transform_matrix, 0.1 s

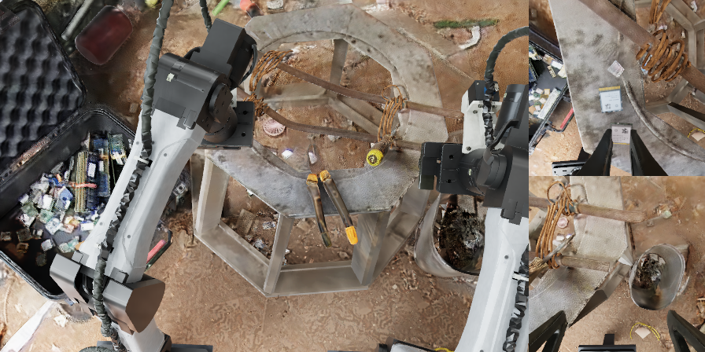R 276 -256 410, 48 0 -88, -2 -100 -1, 93. L 327 78 377, 26 -10 -96, -5 -99 9, 18. Camera -45 7 1096, 39 2 -92, 4 -100 0
right matrix: 0.879 -0.017 0.477 0.276 -0.021 -1.000 0.003 -0.256 0.476 -0.013 -0.879 0.410; gripper: 0.093
left matrix: 0.966 -0.045 0.256 0.327 -0.020 -0.995 -0.100 0.078 0.259 0.091 -0.961 0.377; gripper: 0.018

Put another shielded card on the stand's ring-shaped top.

left gripper: 0.033
